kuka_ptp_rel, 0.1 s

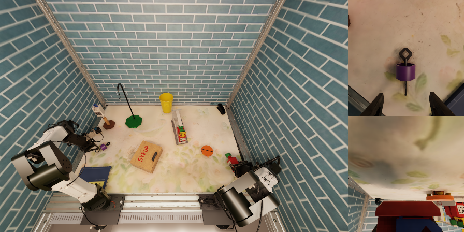R joints -64 71 32 -43 -39 102, 179 -432 60, 62 17 -77, -28 96 -1, 46. L joints 35 101 73 -60 20 81, 298 441 87, 23 -26 -94, -73 -68 1, 63. Camera -58 -60 801, 64 -1 -77, -1 -100 1

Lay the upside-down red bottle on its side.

R: PTP_REL {A1 -0.18, A2 1.10, A3 -0.88, A4 1.73, A5 0.02, A6 0.20}
R: GRIP(34.7)
L: GRIP(62.0)
